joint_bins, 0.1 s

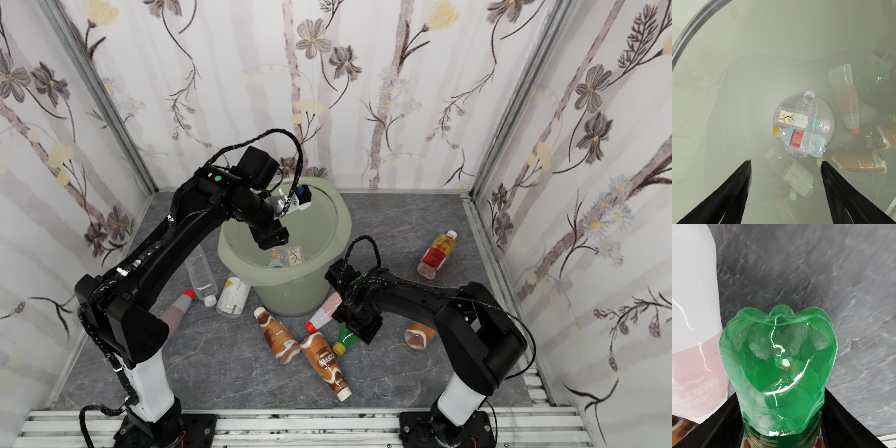R joints 41 96 56 -45 1 78, 225 -111 31, 7 5 -100, -60 -79 -8, 60. L joints -30 107 116 -73 5 35, 374 76 255, 35 -28 -89, -88 -42 -21, 68. Camera -128 -40 869, 64 -3 -77, -1 -100 2

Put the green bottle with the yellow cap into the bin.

128 127 129 125 128 129 55 132 118 124 124 132 123 194
